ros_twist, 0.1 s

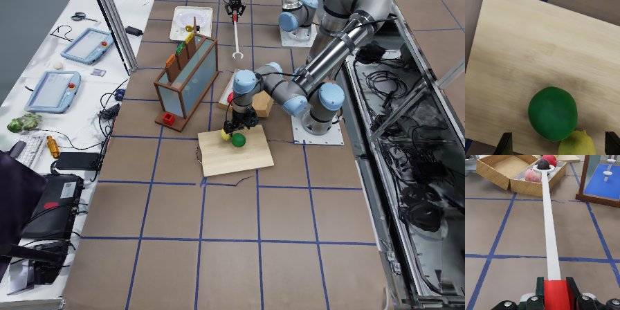R 432 -372 96, -3 86 -51, 100 4 2, 25. L 404 508 119, 0 0 -100, 86 50 0, 86. Camera 457 1128 1017, -2 -49 -87, -100 -2 4

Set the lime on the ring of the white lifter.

right_twist: {linear: {x: 0.000, y: 0.000, z: 0.000}, angular: {x: 0.00, y: 0.00, z: 0.00}}
right_gripper: {position: 0.001}
left_twist: {linear: {x: 0.001, y: 0.004, z: -0.067}, angular: {x: 0.00, y: 0.00, z: 0.00}}
left_gripper: {position: 0.087}
